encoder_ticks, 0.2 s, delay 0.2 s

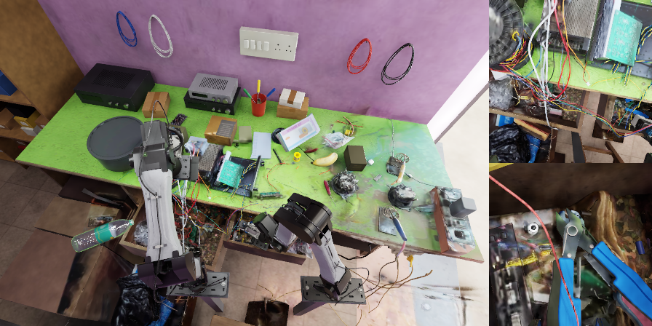R joints 50 123 31 35 0 -22, 223 36 -108, 36 42 -83, 91 -36 21, 36. L joints 14 78 99 -85 7 11, 274 278 302, 45 -1 -89, 2 -100 2, 92. Camera -157 48 983, 56 4 -82, 4 -100 -2
2617,3443,2396,2451,2047,1799,36,2207,2933,3169,1081,2125,2178,92

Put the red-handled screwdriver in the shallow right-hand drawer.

2594,3118,2190,2373,2054,1857,29,2207,2933,3169,1081,2125,2178,92
